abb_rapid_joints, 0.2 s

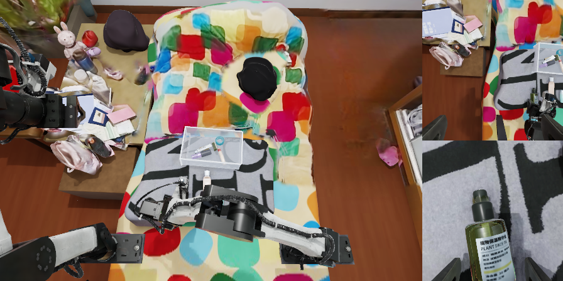R joints 78 152 95 -28 26 89, 170 124 32, 45 -1 -90, -19 -98 -9, 63. L joints 14 77 98 -84 6 12, 273 357 493, 48 0 -88, 1 -100 1, 94. Camera -32 7 964, 45 0 -89, 0 -100 1
T_ROB_R: MoveAbsJ [77.8,151.8,95.4,-28.0,25.7,88.7], vmax, fine, tool0;
T_ROB_R: g_MoveTo 62.9;
T_ROB_L: MoveAbsJ [13.5,76.8,98.4,-84.1,6.4,11.6], vmax, fine, tool0;
T_ROB_L: g_MoveTo 94.0;

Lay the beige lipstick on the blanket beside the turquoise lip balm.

T_ROB_R: MoveAbsJ [77.7,149.3,94.4,-29.3,25.9,88.8], vmax, fine, tool0;
T_ROB_R: g_MoveTo 63.8;
